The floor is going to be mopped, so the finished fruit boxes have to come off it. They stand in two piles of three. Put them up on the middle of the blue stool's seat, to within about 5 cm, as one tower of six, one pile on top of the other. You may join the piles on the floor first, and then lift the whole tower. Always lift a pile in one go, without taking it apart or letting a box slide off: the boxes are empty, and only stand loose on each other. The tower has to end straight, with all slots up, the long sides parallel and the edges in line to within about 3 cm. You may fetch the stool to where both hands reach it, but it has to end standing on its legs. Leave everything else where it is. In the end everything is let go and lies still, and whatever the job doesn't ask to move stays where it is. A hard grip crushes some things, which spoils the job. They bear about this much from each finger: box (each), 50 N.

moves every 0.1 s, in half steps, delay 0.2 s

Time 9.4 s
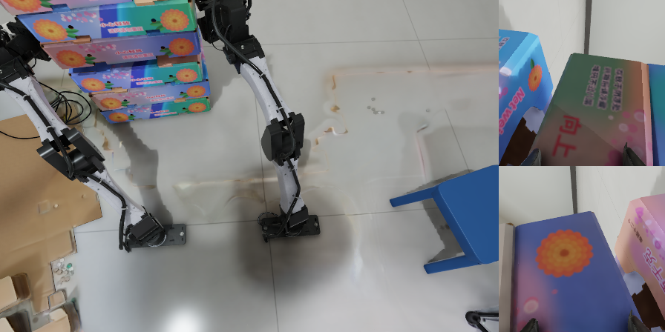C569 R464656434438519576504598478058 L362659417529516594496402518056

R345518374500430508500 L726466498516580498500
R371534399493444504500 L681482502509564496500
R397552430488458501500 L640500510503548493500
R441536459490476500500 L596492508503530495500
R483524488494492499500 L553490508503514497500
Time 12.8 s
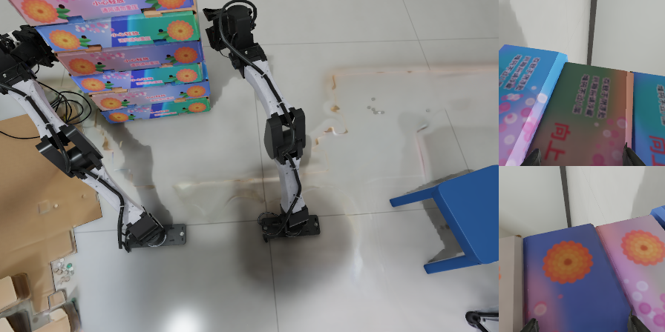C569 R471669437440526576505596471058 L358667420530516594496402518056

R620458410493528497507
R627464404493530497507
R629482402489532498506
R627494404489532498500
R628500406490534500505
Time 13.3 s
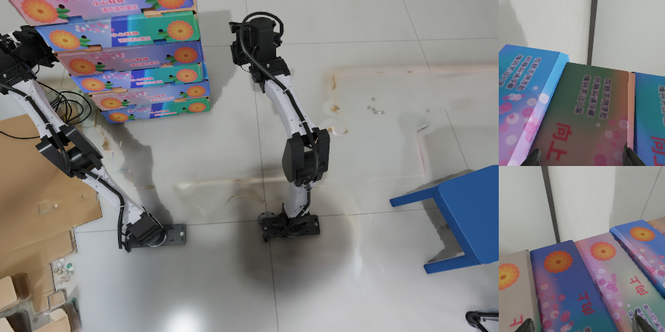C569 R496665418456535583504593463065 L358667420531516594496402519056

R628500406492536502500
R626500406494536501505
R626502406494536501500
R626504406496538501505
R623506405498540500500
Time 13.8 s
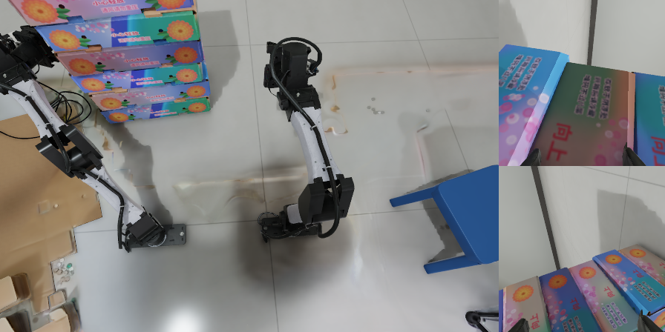C569 R524664397477540589497591459073 L358667420531517594496402519056

R623508403498542500500
R621510404498542500500
R621514402500544500506
R616516401500544498506
R613518397500548498506
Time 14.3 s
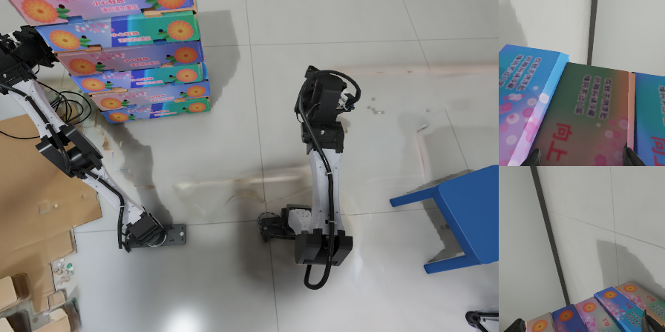C569 R554663373509538592485592463080 L358667420531517594496402519056

R611520396499548496500
R608524392497552495500
R603524389496552493500
R597524389496554493500
R592524386496554493500
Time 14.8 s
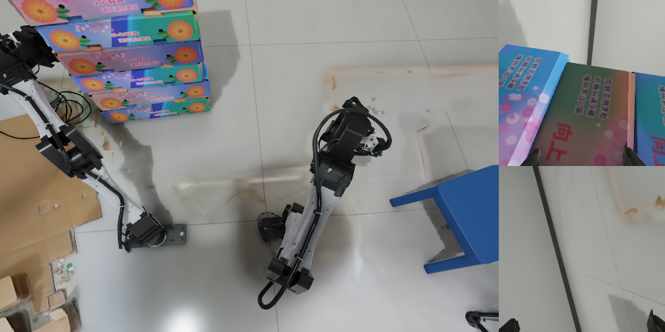C569 R577665349543535583476593473085 L358667420531517594496402519056

R590528386495556495500
R586528385495556495500
R581524384495554497500
R581520382497554495500
R579514381497550495500
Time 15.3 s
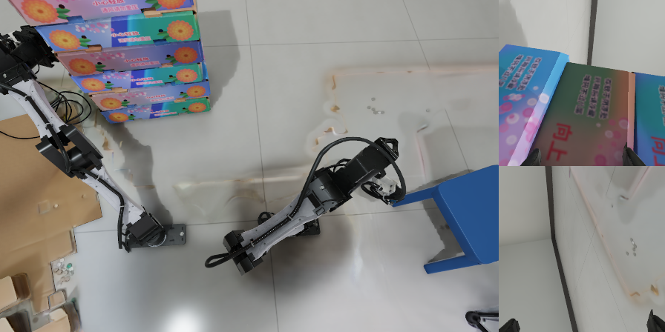C569 R598668320580532550471595485085 L358667420531517594496402519056

R574516380497546497500
R573518382498540499500
R572524386500536500500
R563526403500526502500
R554524415503520503500
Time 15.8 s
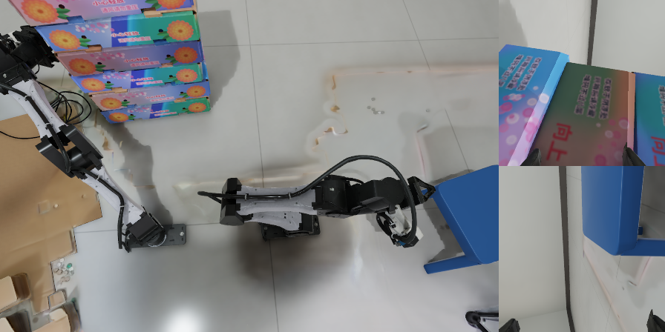C569 R614668290596525510475597496085 L358667420531517594496402519056

R543522436503512503500
R536520452504508501500
R522518478
R514516497503496503500
R508514506503494505500
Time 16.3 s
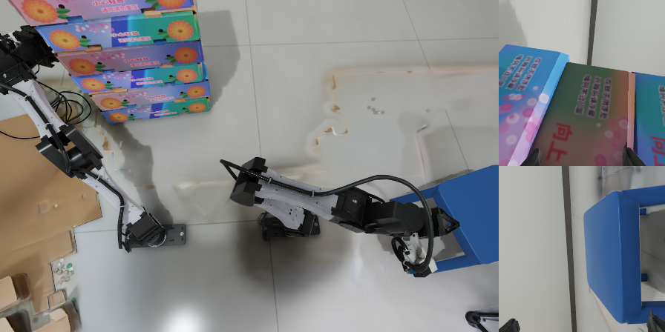C569 R622670274597524495476597500085 L358667420531517594496402519056

R506510507503494503500
R506508507503494503500
R506510507503496503500
R505506505
R503504503
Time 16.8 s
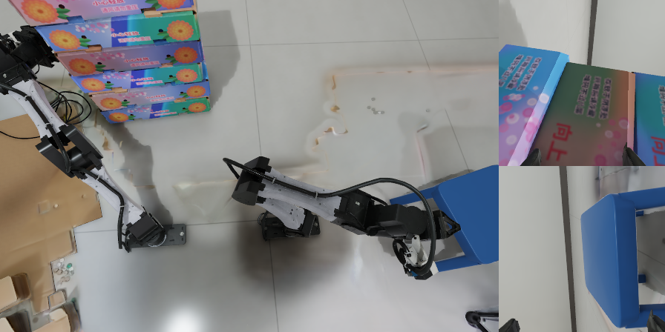C569 R623671274597525497475597501085 L358667420531517594496402519056

R503502503
hold
hold
hold
hold
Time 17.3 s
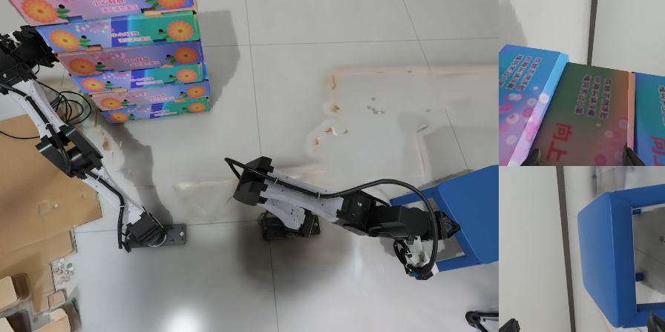C569 R624672274596527498473596501085 L358667420531517594496402519056

R505518505
R512538507501498498500
R523566509501498494500
R527580508503498493500
R540590513505496486500
R551594515506492482500
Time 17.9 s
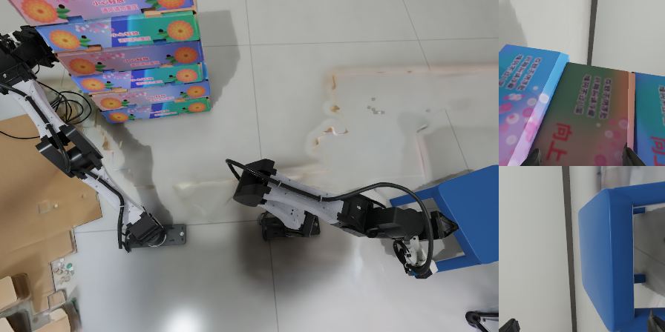C569 R628679276598518501482598499085 L358667420531517594496402519056

R562594520508492482500
R570590525508492484500
R581556528507494486500
R588530524508498492500
R583506521507502494500
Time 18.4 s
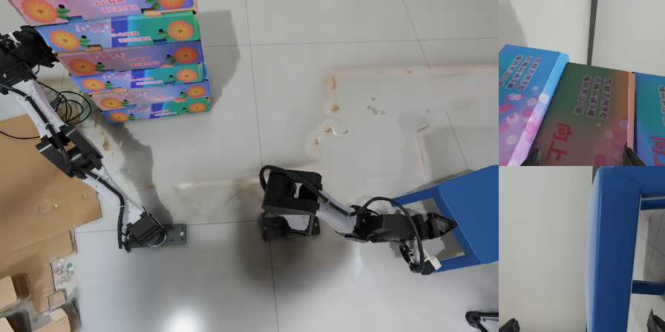C569 R642692281600500508500600498085 L358667420531517594496402519056

R582480516504506491500
R569474512502506491494
R562480510503508493494
R549480507503508493490
R543480506503506493493
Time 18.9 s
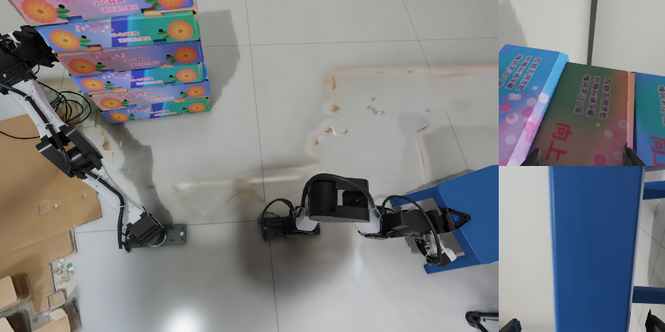C569 R658695286600500510500600500078 L358667420530516594496402518056

R529480501503506493460
R518482498503506493460
R510482498503504493460
R510476498503504493460
R510476498503504493460
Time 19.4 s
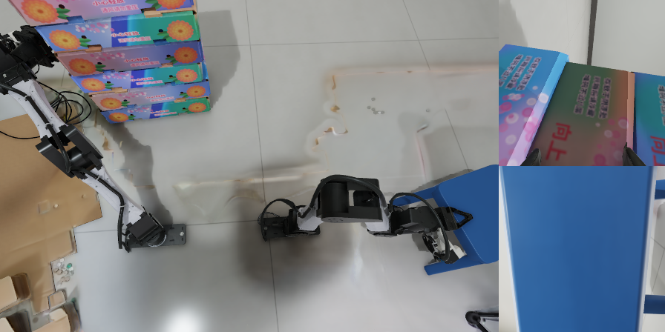C569 R661696287600501509499600500041 L358667420530516594496402518056

R510476498503504493460
R503430497502504483490
R495386497502504475490
R489356496502502473490
R481328496501502469490
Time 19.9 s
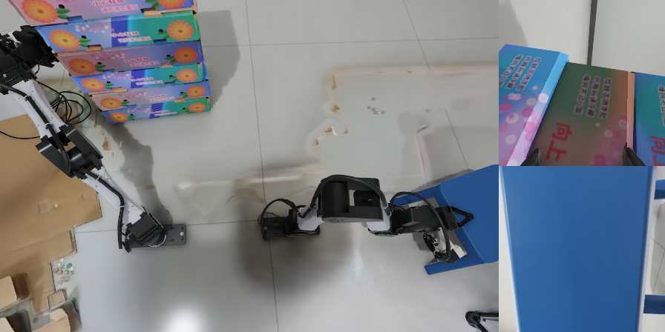C569 R662695287600502508498600500041 L358667420530516594496402518056

R481330498501500469490
R484338500499500471490
R486408495498500484490
R491474490497500497490
R492484492
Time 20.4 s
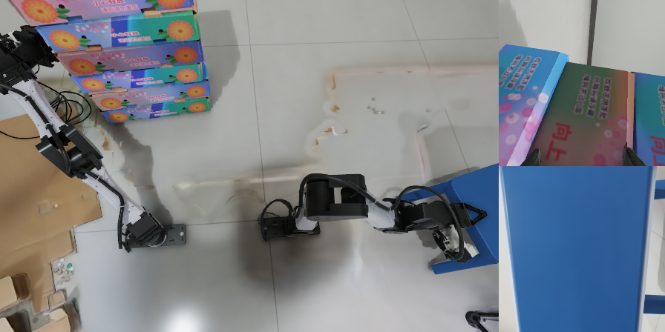C569 R662684287600502507497600501041 L358667420530516594496402518056

R493474496498500492490
R492466494498500490490
R492466494498500490490
R491464496497500488490
R493460496497500486490
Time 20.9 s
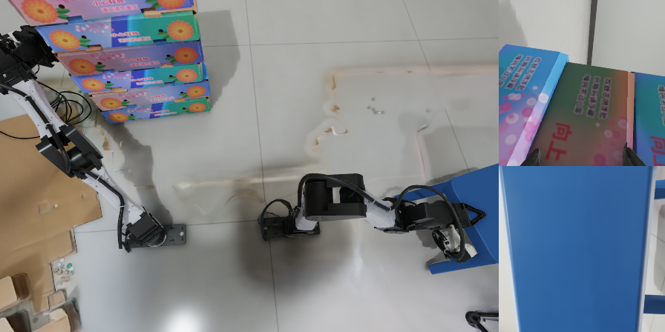C569 R662687287600507507493600502041 L358667420530516594496402518056

R493462496497500488490
R493468496498500490490
R491472498498500492490
R492474502498498492490
R495478503499498494490
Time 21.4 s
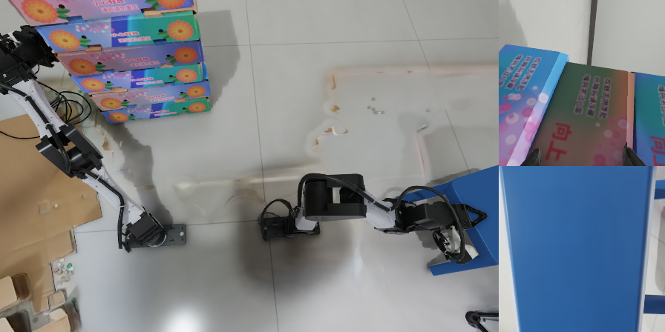C569 R662685286600504506496600501041 L358667420530516594496402518056

R497488503
hold
hold
hold
hold
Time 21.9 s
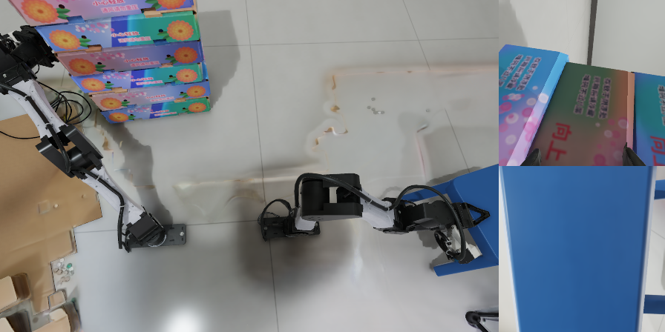C569 R661682286600501507499600500041 L358667420530516594496402518056

hold
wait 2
R492462508500498492490
R482422519499494486490
R463398535498486484490
R452382548498480484490
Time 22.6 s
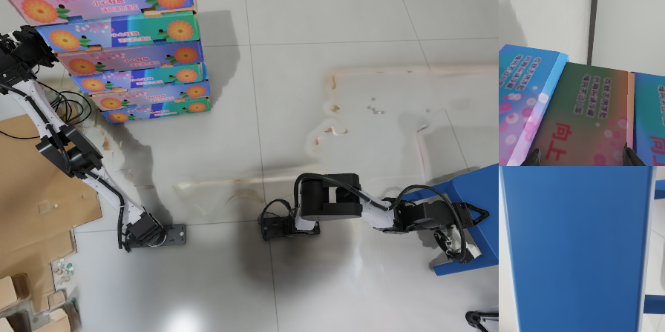C569 R660681286600502507498600500041 L358667420530516594496402518056

R435384565499472486490
R423394582499466488490
R415432594499460494490
R412466599500456498490
R412486597500456500490
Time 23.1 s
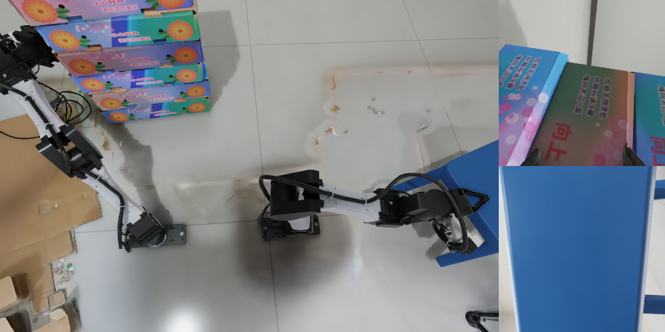C569 R645664296598498521502600500041 L358667420530516594496402518056

R414506596499456502490
R416526596500456508490
R422538597498456511490
R424540594498458511490
R424536594498460509490
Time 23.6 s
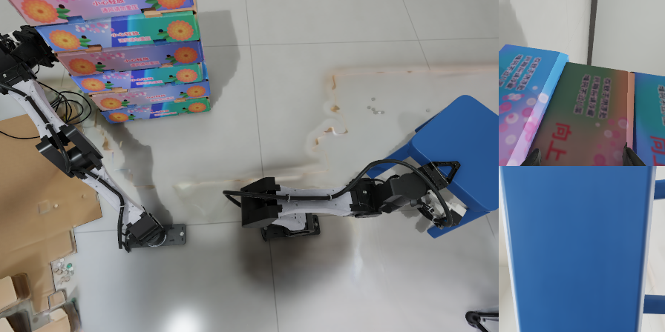C569 R626657314588495548506600500041 L358667420530516594496402518056

R425534592500462508490
R431534588498464509490
R434536586498466511490
R436538587496468511490
R442540594495468514490
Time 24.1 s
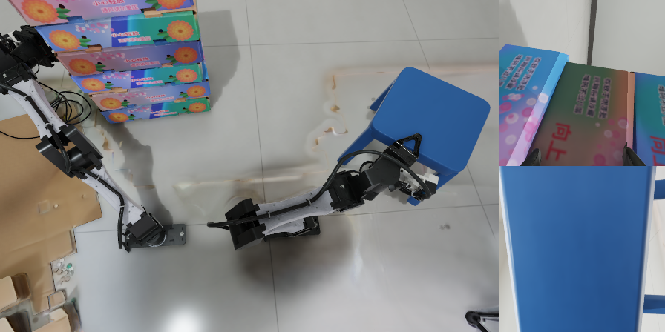C569 R607657333569494572506600502041 L358667420530516594496402518056

R451544598493470514490
R453530595495474512490
R453516595498474509490
R446506595499476504490
R445500597499474504490
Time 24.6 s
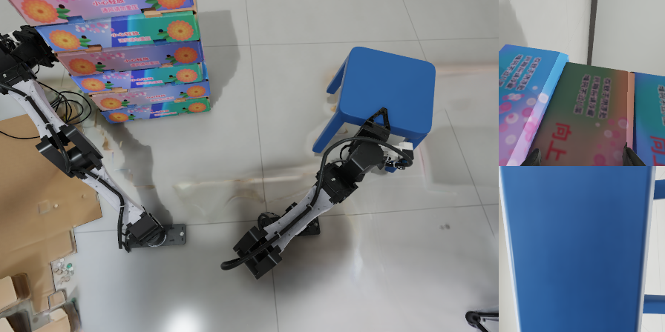C569 R590660354546497589502600502041 L358667420530516594496402518056

R442502600499474504490
R440498605500474502490
R438520603499474502490
R438546601493472504490
R446570591493476504490
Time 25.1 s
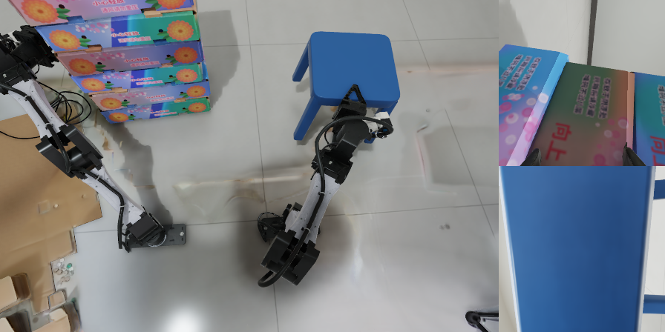C569 R574661374522497597501600503041 L358667420530516594496402518056

R452586583493478504490
R460612567491482504490
R466644555485486506490
R476658539483490506490
R484652526483494506490
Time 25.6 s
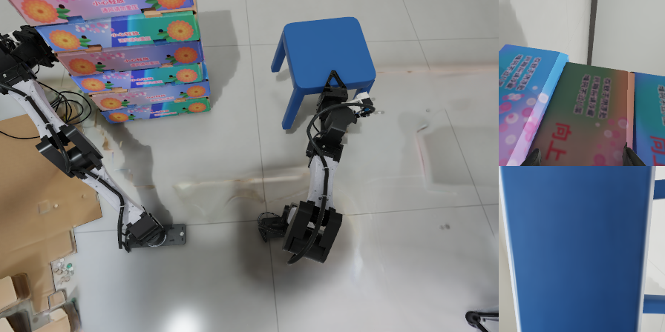C569 R564671388508493599502600507041 L358667420530516594496402518056

R489630515485496506490
R490610509487498505490
R491592504487498505490
R491580504487498505490
R491566504489498505535
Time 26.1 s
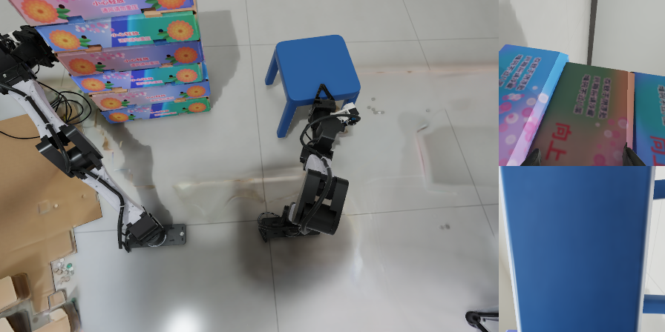C569 R563690391506496600501600504041 L358667420530516594496402518056

R490552502489498505535
R490550502487498505528
R490562502483498506500
R490560502483498506500
R490560502483498506500
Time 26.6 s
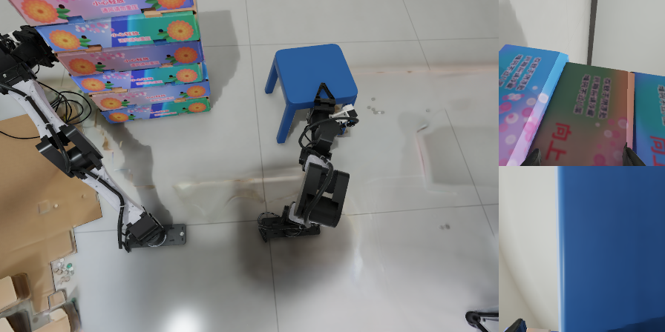C569 R563690391506493600502600507075 L358667420530516594496402518056

R496560501483500506500
R506554499483502506500
R510540498489504505500
R510538498489504505500
R508538498489504505500
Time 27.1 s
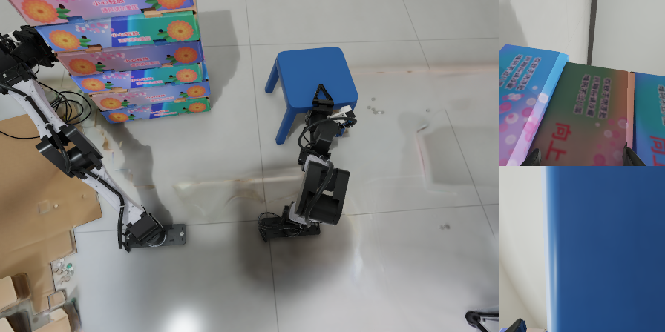C569 R563693391505495600501600504075 L358667420530516594496402518056

R507536496489502505500
R507536496489502505500
R507536496489502505500
R505534497491502504500
R504522499492502502500
R504512499
hold
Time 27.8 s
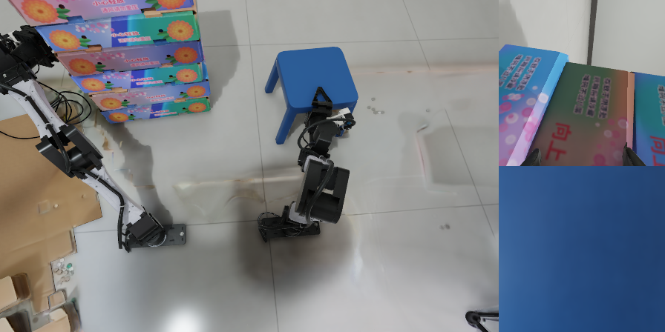C569 R562697391505500600499600500075 L358667420530516594496402518056

R502496500
R502498500
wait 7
R505496470 L488504495
R510494440 L479510489
R511486401 L474522484
R507478383505494497500 L463534476
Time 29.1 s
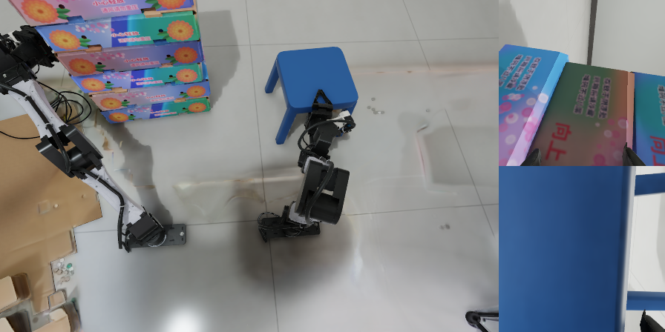C569 R565699387509503600498600497075 L358667420530516594496402518056

R464478391498484490500 L461552472498504499500
R421478410490474484500 L468554469
R371462442494464477500 L479562470499504502506
R346448467502460475500 L486572468496504501506
R337442489495456470500 L492570467499504502506
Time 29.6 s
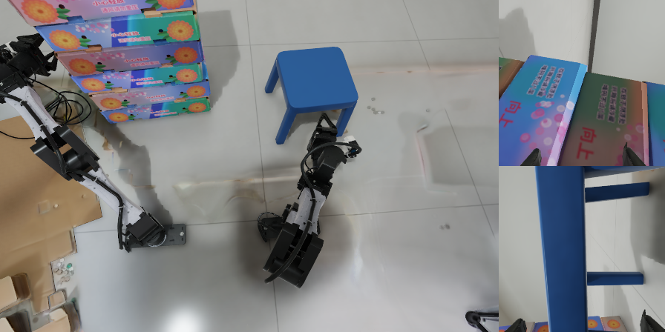C569 R559697365503510599502599489075 L351677415530518594494402520058

R354428498490462467500 L494564466501502504500
R364416514491464461500 L498566466
R366426526488464458500 L502570467499502502500
R367464548481466463500 L504572466
R369484562481468472500 L505572468499500502500
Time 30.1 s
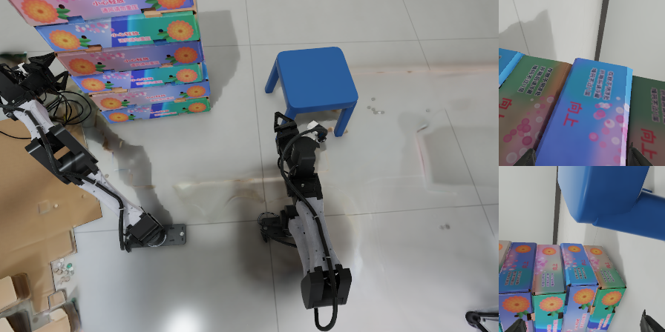C569 R522691364469528591527594480075 L351693410530520593494403523064

R376512577480474486500 L506572472499502502505
R382530583479478499500 L506574474498502500505
R395544593481484515500 L506574482497502503500
R400552598480488527500 L507582486494504501500
R410566599477490540500 L505584495494506501500
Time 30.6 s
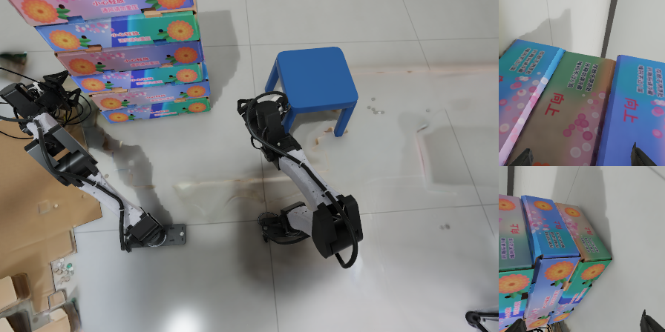C569 R498700381460549577543585468075 L354709406530522593493404525068

R419574601475490549500 L505594503492508500500
R431574607472486556500 L506608509489510496500
R438574611473484560500 L511614514486510493500
R427562610477472559500 L510594518490510494500
R417554602480460554500 L510572524493512497500
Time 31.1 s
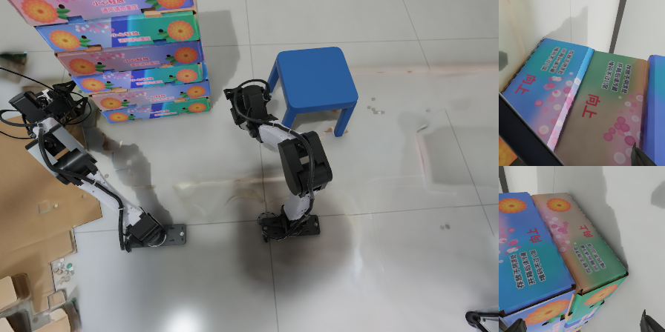C569 R486721404445548568522587457075 L355722405533527591493405531068

R421538591489464540500 L512558526496512499500
R431522582494472528500 L516556525496512499500
R445508564500480518500 L515554519495510497500
R458502557501486512500 L514552517495510497500
R474502531498490509500 L511544514497508497500
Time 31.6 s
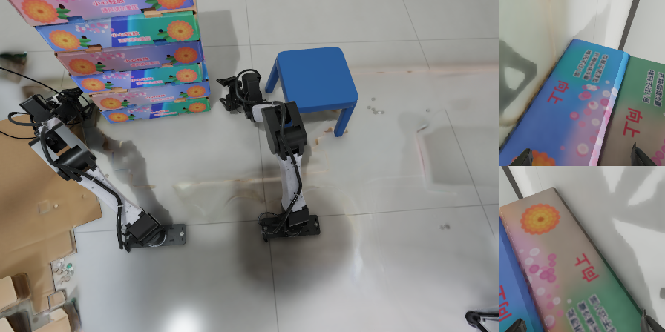C569 R474734425427539556509587452075 L356730407536531588493407535068

R483500514497494507500 L509536510500506498500
R489496505497496507500 L508530508500506498500
R489494507499496504500 L506530509500506498500
R489494507499496504500 L506530509500506498500
R489494507499496504500 L506530509500506498500
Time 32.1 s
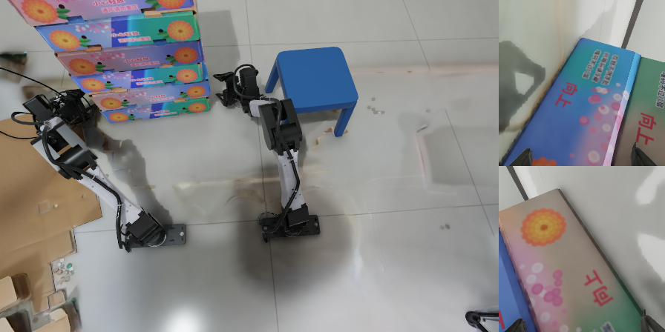C569 R472735428425538554509587452075 L356732408537531587493407536068

R490498502499496504500 L509526504499504496500
R494502499 L507514503
R496504499 L502502501
hold
hold
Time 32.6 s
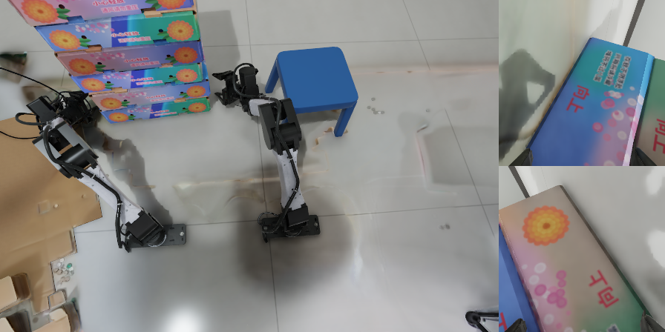C569 R471734429423537553508587451075 L358735409540531586493407537068

hold
hold
hold
R474504529 L503504538
R446510558 L507508574500496500500
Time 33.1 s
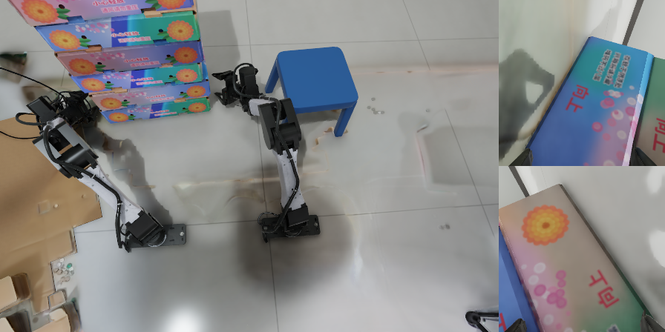C569 R471734429423536552508587452075 L357735409540531586493407536068

R448526549497500497500 L525534562493496496500
R453544517495500495500 L536560531483492490500
R444542478491494498500 L547544509485498487500
R430536457491486498500 L560524502489504488500
R381468415502462510500 L620472504502532483500
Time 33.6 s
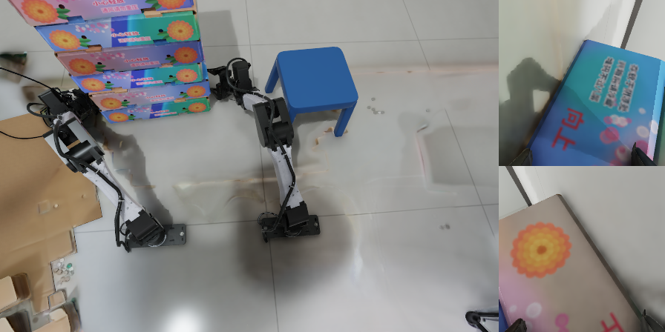C569 R464737437422537551509587451075 L362738419541530586494407536068

R322400374513436522500 L681424510515560478500
R299340346523422529500 L711382507523574476500
R278280316535410535500 L739342503531588474500
R283264311533410533500 L732310499533586476500
R290246307533412533500 L724278492538586479500
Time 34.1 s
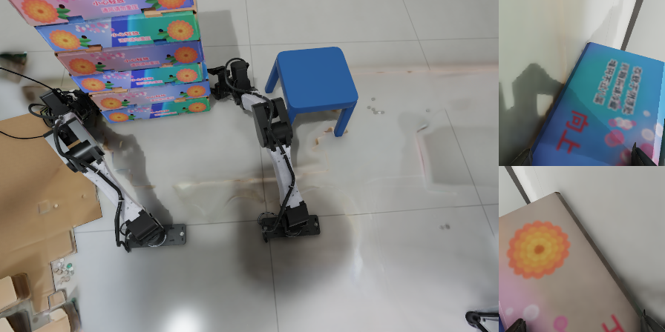C569 R464737437423537551508586450075 L362738419540530586494407535068

R296212298533412533500 L724240482539586481500
R302192290533412533500 L724216472539586481500
R326180284535412533500 L737212458536584477500
R346176284537412534500 L749218449533584476500
R371184278535410533500 L768222434529584475500
